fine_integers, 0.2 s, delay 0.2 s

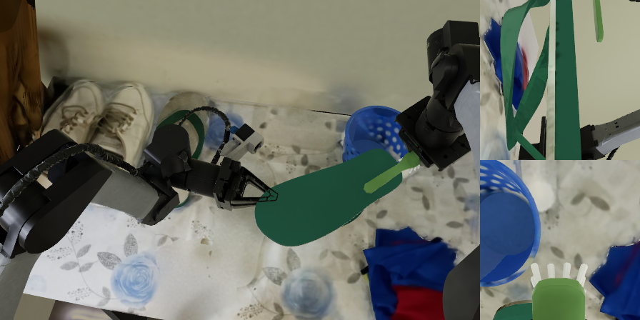R 424 -295 176, 18 -7 -98, -74 -67 -9, 25. L 342 -67 109, -13 -99 -1, -18 1 98, 10. Camera -8 -74 799, 51 9 -85, 16 -99 0
42364,-29459,17572,-28419,12807,-2985,2495,34177,-6749,10888,15632,-2458,381,984

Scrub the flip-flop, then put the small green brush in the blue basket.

42804,-26349,17229,-28379,13238,-2496,0,34807,-6801,10707,15793,-1456,-56,0
